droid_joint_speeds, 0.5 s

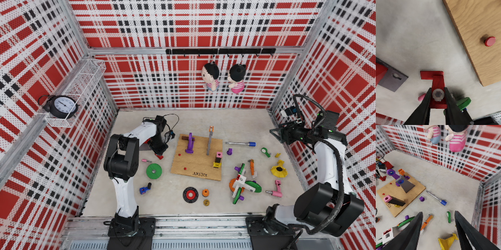R joints -29 77 73 -49 -45 -42, 346 -357 281, 72 41 -57, 49 -87 -1, 61. L joints -14 114 83 -58 0 31, 360 215 55, 0 0 -100, -71 -70 0, 24. Camera -126 56 880, 64 0 -77, -1 -100 0

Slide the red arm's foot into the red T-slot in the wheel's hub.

[0.24, -0.11, 0.02, -0.32, 0.24, 0.21, 0.79, 0.00, -0.02, 0.06, -0.09, -0.01, 0.00, 0.99]
